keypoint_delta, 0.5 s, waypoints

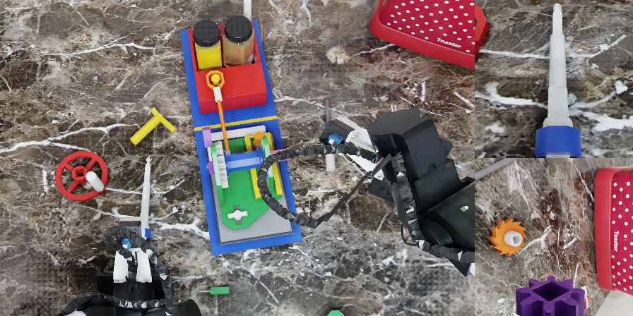R 220 699 290, 12 70 70, 35 -69 63, 21. L -153 837 172, -2 56 83, 100 3 0, 12. Camera 853, -1 93 36, 100 1 0

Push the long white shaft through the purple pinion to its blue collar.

R385481446425483506396511483 L511356506478516489501511491
